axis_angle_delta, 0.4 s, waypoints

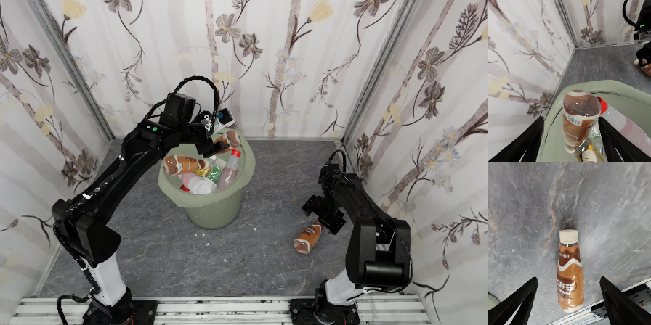R 260 -327 79, -1 0 -100, -72 -69 0, 83. L 433 12 333, 53 -65 -55, -85 -35 -40, 73. Camera -128 -40 869, 64 -3 -77, -1 -100 2

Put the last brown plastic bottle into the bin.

right position: 0.2 0.0 -5.4; rotation: -0.06 -0.27 0.96 1.5
left position: -1.8 1.6 1.9; rotation: -0.07 0.79 0.61 2.5; gripper: 7.4
